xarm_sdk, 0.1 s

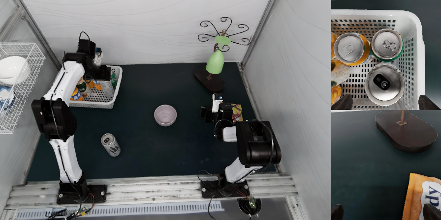R 383 -296 60, 87 8 -49, 4 -100 -8, 89. L 517 251 178, 48 -5 -88, -11 -99 -1, 77. Camera -151 -40 892, 54 -2 -84, -4 -100 0
right.set_servo_cartesian([383.3, -296.1, 59.8, -171.2, -60.2, -5.1])
right.set_gripper_position(850)
left.set_servo_cartesian([516.5, 251.0, 178.0, -179.6, -28.8, -6.4])
left.set_gripper_position(742)

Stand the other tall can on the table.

right.set_servo_cartesian([383.4, -296.0, 60.0, -171.2, -60.2, -5.1])
left.set_servo_cartesian([523.5, 252.0, 154.1, -179.6, -28.6, -6.6])
left.set_gripper_position(735)
